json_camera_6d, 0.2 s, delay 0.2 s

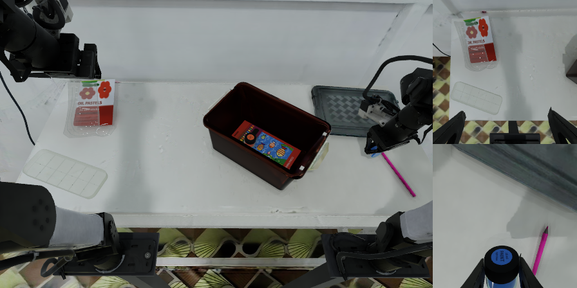R 441 12 724, -5 48 88, 94 -28 20, 34. L -279 -137 498, -1 11 99, 100 3 1, 92. Camera 654, 2 -58 -82
{"right": {"position": [0.441, 0.012, 0.724], "rotation": [-0.345, -0.832, 0.434, 0.937, -0.282, 0.205], "gripper": 0.034}, "left": {"position": [-0.279, -0.137, 0.498], "rotation": [0.028, -0.993, 0.115, 1.000, 0.029, 0.005], "gripper": 0.092}}

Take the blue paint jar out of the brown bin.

{"right": {"position": [0.447, 0.036, 0.752], "rotation": [-0.333, -0.838, 0.433, 0.941, -0.264, 0.213], "gripper": 0.018}, "left": {"position": [-0.279, -0.137, 0.498], "rotation": [0.028, -0.993, 0.114, 1.000, 0.028, 0.005], "gripper": 0.092}}
